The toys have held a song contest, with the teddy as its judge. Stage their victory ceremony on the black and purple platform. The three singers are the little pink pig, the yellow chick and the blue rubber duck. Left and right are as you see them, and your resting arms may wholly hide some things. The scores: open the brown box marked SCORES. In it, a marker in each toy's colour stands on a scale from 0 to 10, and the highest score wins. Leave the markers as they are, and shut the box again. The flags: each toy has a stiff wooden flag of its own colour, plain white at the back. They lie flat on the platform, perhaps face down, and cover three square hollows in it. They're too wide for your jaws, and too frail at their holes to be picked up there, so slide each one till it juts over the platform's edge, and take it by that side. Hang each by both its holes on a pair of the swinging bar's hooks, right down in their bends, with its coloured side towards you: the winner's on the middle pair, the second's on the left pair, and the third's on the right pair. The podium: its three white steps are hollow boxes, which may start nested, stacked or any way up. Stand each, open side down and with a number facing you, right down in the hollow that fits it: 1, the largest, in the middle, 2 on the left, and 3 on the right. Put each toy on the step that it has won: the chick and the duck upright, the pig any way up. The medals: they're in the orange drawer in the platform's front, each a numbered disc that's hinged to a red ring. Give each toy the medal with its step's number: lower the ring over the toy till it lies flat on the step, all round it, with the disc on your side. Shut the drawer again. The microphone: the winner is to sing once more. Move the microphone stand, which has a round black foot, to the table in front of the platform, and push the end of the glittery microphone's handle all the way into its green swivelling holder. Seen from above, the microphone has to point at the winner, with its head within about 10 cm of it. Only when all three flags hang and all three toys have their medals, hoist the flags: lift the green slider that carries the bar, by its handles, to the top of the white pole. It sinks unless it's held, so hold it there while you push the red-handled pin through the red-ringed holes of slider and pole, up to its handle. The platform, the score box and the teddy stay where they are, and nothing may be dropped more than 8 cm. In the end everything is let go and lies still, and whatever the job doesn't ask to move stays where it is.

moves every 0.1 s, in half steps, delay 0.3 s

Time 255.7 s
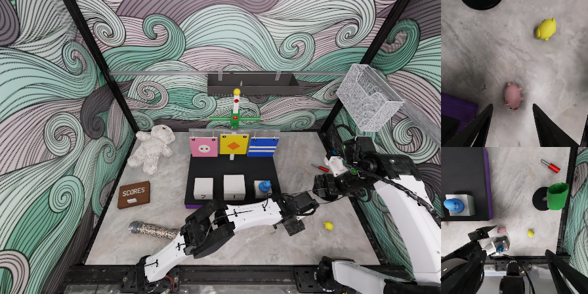C550 R594645322499597526600500500097 L576692312545588517535500406063

L511518505
L514524505
L514526505
L511522505
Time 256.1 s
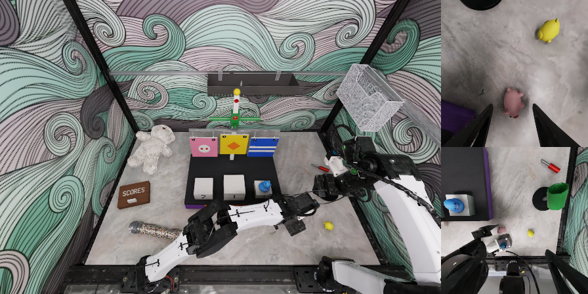C550 R594645322499597526600500500097 L577694312546587518535500407063

L509516503
L506508503
L506506503
L506506503
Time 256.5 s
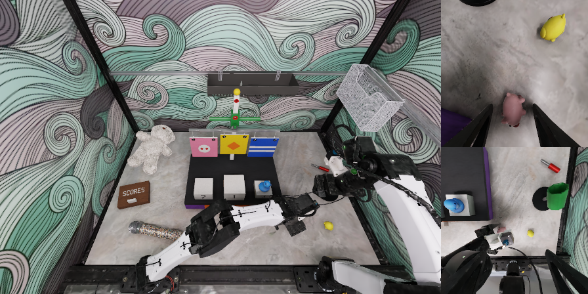C550 R594645322499597526600500500097 L578696313546587518536500407063

L506506503
L506506503
L506506503
L504508501
L504510501
L503510500
L503508500
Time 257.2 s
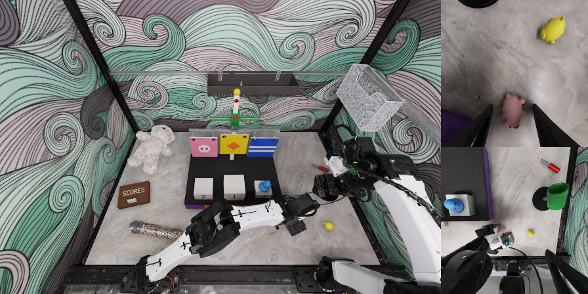C550 R594645322499597526600500500097 L579696313546587518536500407063

L503506500
L503506500
L503506500
L503506500
L503506500
L503504500
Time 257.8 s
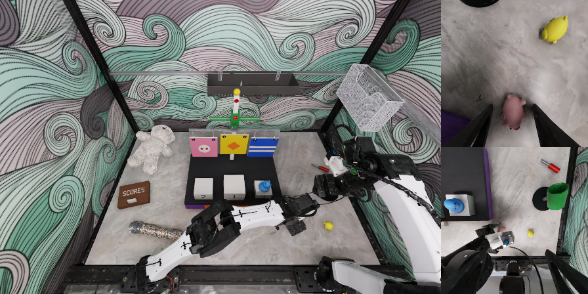C550 R594645322499597526600500500097 L579697313546587519537501407063

L501504499
hold
hold
hold
L499502501499500501495
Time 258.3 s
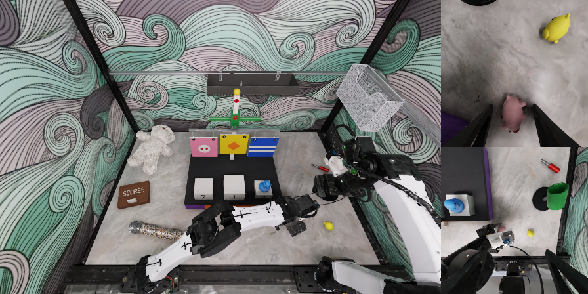C550 R594645322499597526600500500097 L579697313546587519537501407063

L499502501499500501495
L499502501499500501494
L497502500499500501494
L496502499499500501494
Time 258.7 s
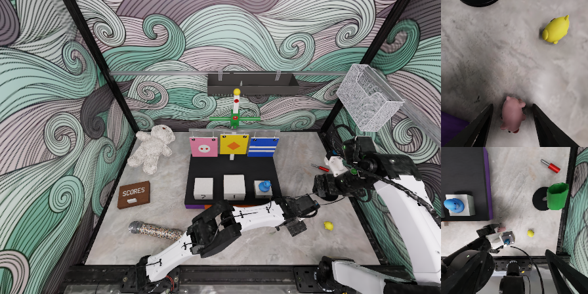C550 R594645322499597526600500500097 L580697313546587519537501407060

L496502499499500501494
L496502499499500501494
L496502499500500503494
L496502499500500503494
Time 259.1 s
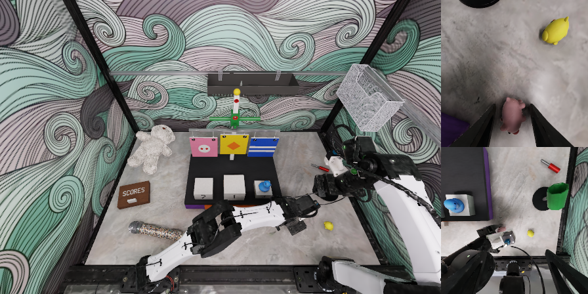C550 R594645322499597526600500500097 L580697313546587519537501407052

L496502499499500501494
L496502499499500501494
L496502499499500501494
L496502499499500501494
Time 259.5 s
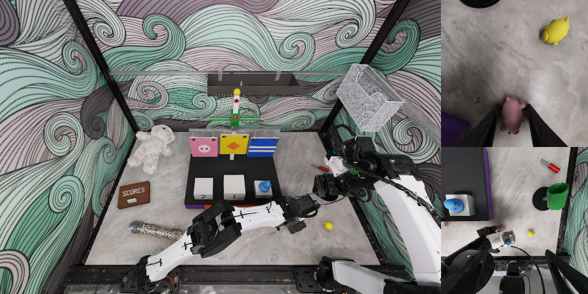C550 R594645322499597526600500500097 L580697313546587519537501407044

L496502499499500501494
L496502499500500503494
L496502499500500503494
L496502499500500503494
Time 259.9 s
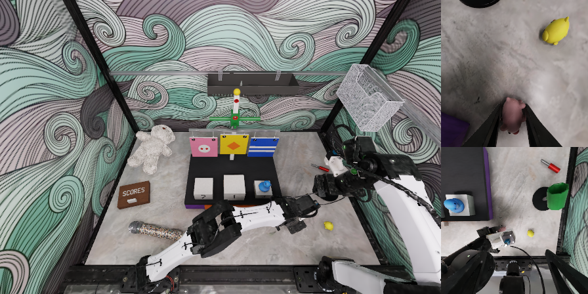C550 R594645322499597526600500500097 L580697313546587519537501407036

L496502499499500501494
L496502499499500501494
L496502499499500501494
L496502499500500503494
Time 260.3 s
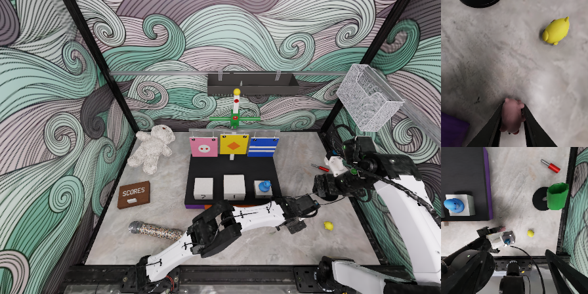C550 R594645322499597526600500500097 L580697313546587519537501407030

L496502499500500503507
L496502499
hold
hold
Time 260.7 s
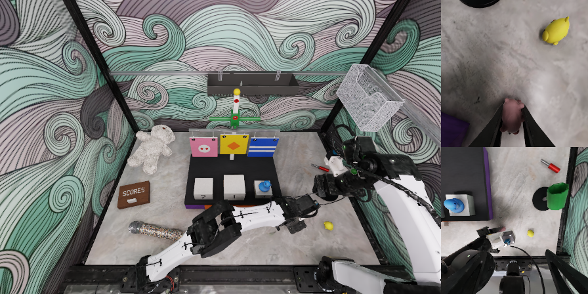C550 R594645322499597526600500500097 L580697313546587519537501407027

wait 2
R528502499504506498500
R559504499508514497500
R579508495511518497500 L497476500
R578516494510516496500 L499452499
R561526494508512497500 L467428499500498500500
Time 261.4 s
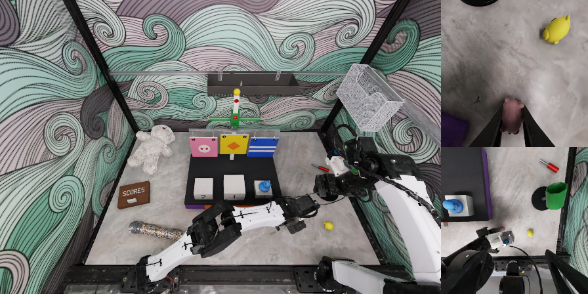C550 R596645322500596527600500497097 L580697313545587519537501407027

R548534493507512498500 L438410502501496496500
R529546489504512498494 L397394501501492496500
R517550485503514500494 L383372504504490490500
R505558483503514500491 L379364514505486486500
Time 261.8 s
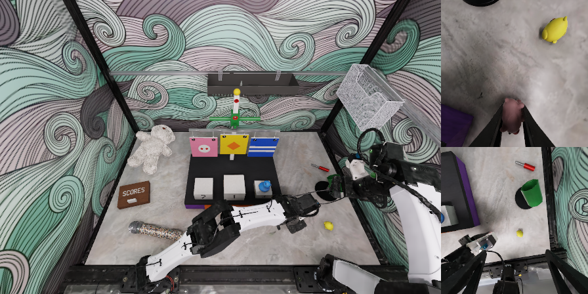C550 R609647319506595530599499484097 L577695312542589518538501407027

R502560480500518500494 L374372516505486486500
R502562477500522500491 L372390516504486490500
R504562479500524500494 L369406513503486494500
R505564477497526500492 L366422522501488496500
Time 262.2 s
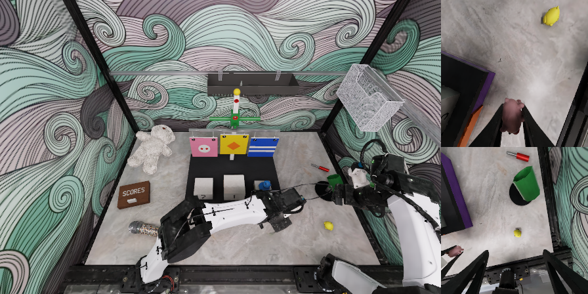C550 R611654316507595530597500477088 L557680311541589520542501409027

R506564476497526500495 L362434526501488496500
R506564476497528500492 L361446536500490497500
R506566473499528499494 L364456539500494497500
R506560476499526499491 L370468547500496497500
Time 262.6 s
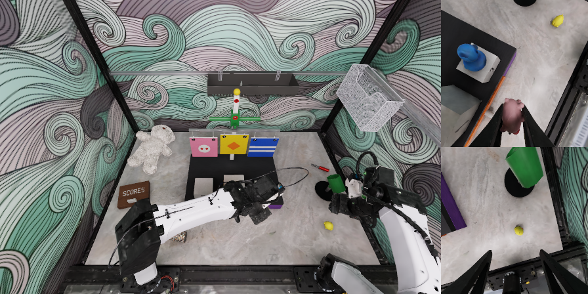C550 R610663311508596528595501470079 L539667314541588525549502413027

R506558476499524499494 L371480551500498497500
R508542486499520499500 L373488558500500497500
R507532490500516497500 L374492562498500496500
R508518497500510497500 L384492561500502494500
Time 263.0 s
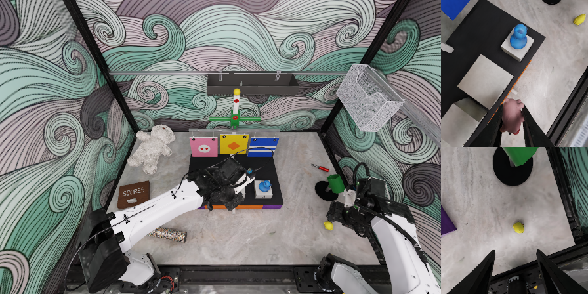C550 R610672307509596525591502459069 L516660323538587530558502419027

R507514496500506497500 L391494556501504493500
R504512496497504497500 L434504531503510494500
R504512496 L473516511504514493500
R503512494 L506530494503516494500
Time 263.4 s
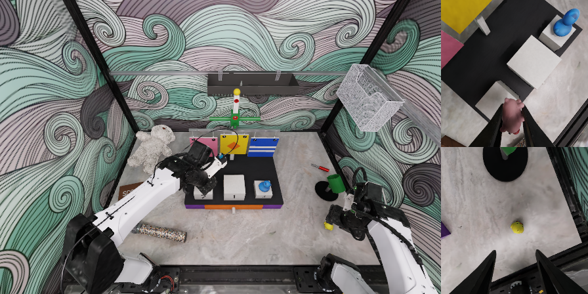C550 R610677305511596524588502453066 L490659338533588533567502426027

R503512494 L515540493503514491500
R503512494 L516522501505510491500
R503512494 L516506507507508490500
R503512494 L516494510507508490500
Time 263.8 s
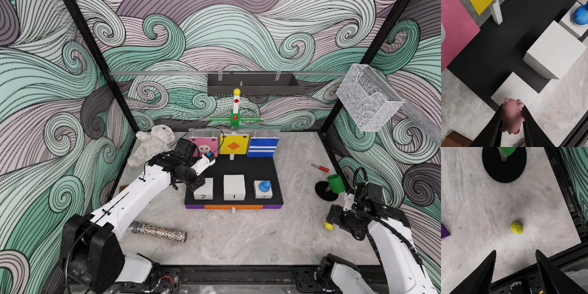C550 R610677305511596524588502452066 L482663341533589531567502426027

R503512494 L514496505505508491500
R503512494 L513496504505506491500
R501512496 L513496504505506491500
R500508497 L513496504504506490500
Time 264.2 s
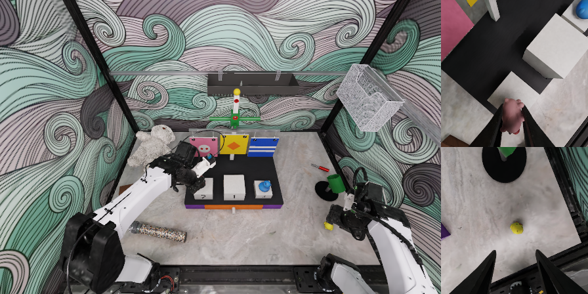C550 R610677305511596524588502452066 L482665341533589531566502425027

L511498503503506491500
L511498503503506491500
L513498501504506493500
L513498501504506493500
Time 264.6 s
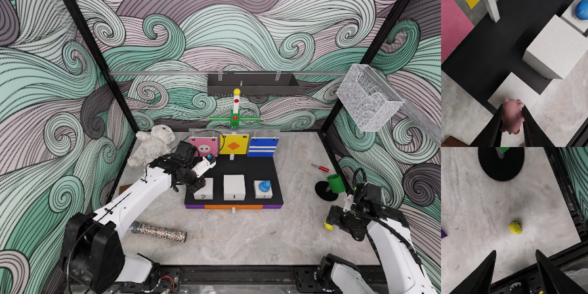C550 R611678305512596523587501451066 L482665341534589532565502424027

L511498503504506493500
L511498503504506493500
L511498503504506493500
L511498503503506491500
L511498503503506491500
L510498501503504494500
L508500500503504494500
L507500501503504494500
L506500500503502494500
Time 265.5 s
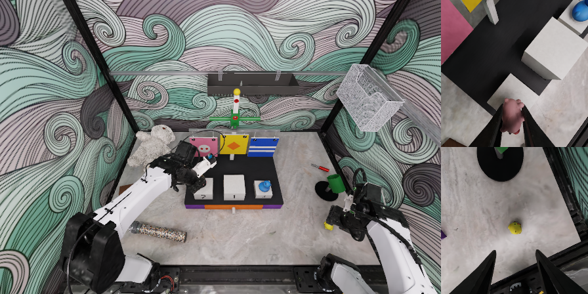C550 R611678305513596523587500451066 L483665341535588532565502424027

L506500500503504494500
L506498500501504496500
L506498500503502494500
L506498500503502494500
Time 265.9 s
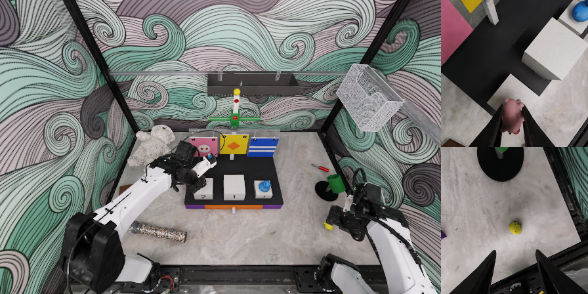C550 R611678305513596523587500451066 L483665341535588532565502424027

L506496500503502494500
L506496500503502494500
L507496501503502494500
L507502501503502494500
L507510501503502494500
L507510501
L507512501
L507510504503502494500
L507512504
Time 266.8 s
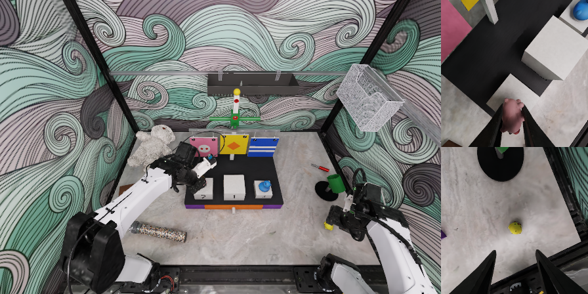C550 R611678305513596523587500451066 L483666341535588532564502424027

L509514503
L509516503
L507514501
L507510501
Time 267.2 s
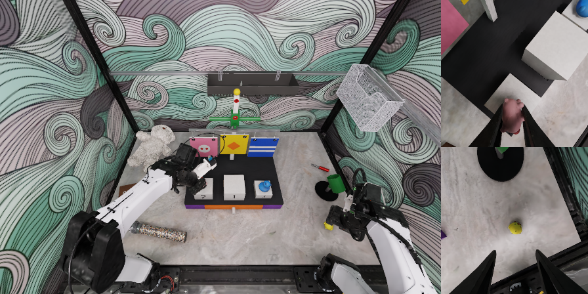C550 R611678305513596523587500451066 L483668341536588532564502424027

L509504503
L509500503
L507500501
L507500501
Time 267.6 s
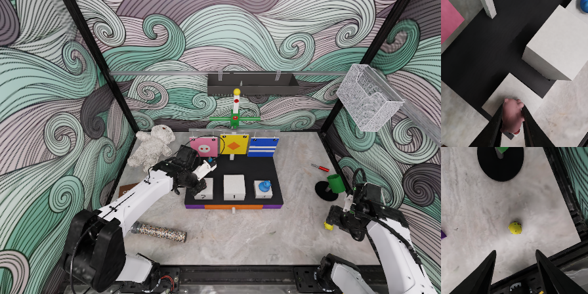C550 R611678305513596523587500451066 L483670341536588532564502424027

L507500501
L507500501
L507500501
L507502501
L506502500
L504502498
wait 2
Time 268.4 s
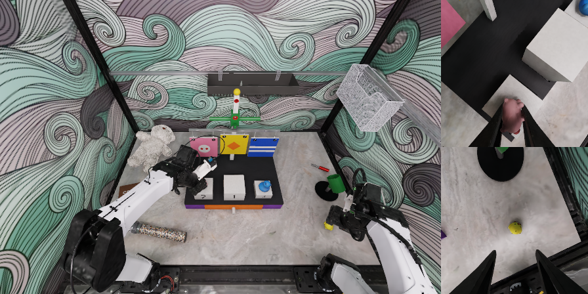C550 R611678305513596523587500451066 L484670342536587533564502423027

L501500499499502499522
L501500499499502499522
L500500500499500499513
hold
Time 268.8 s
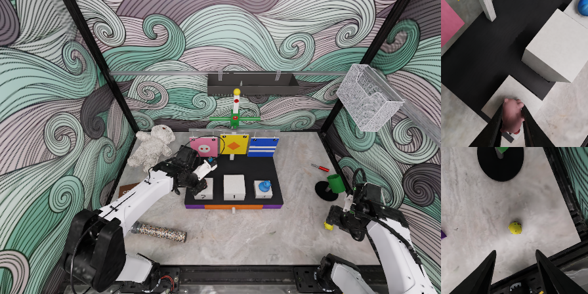C550 R611678305513596523587500451066 L484670342537587533564502423031

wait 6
R501512501
R504524504
R504534507
R507536513
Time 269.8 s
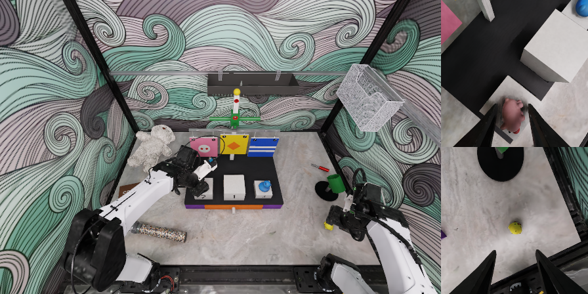C550 R611678305513596523587500451066 L484670341538587532564501423048

R509534517
R510532518506502497500
R512530520507502498500
R512530520506500497500
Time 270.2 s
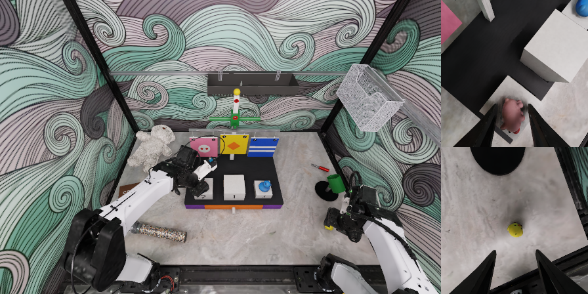C550 R611684304512597521587500451066 L484670341538587532564500423048

R512528520506500497500
R512524520506500497500
R512520517506502497500
R512510514
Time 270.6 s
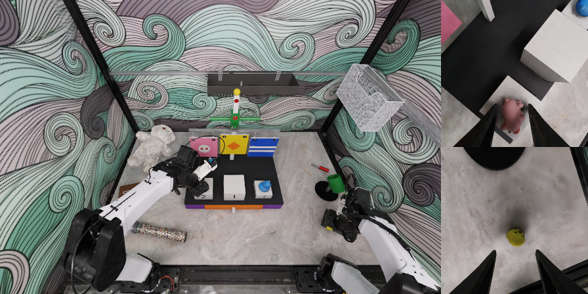C550 R611690306512597521587500451066 L484670341538587532564500423048

R509510511
R507510510
R507516507
R507516507
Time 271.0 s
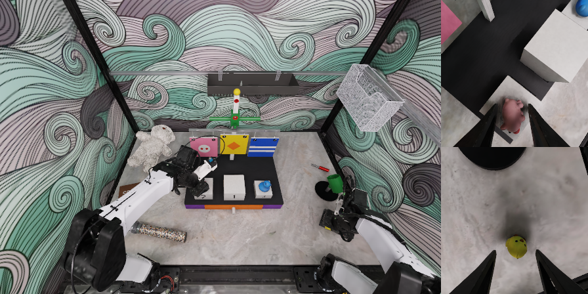C550 R612693307512597522587500451066 L484670341538587532564500423048

R507512507
R507504507
R507500504
R506500503
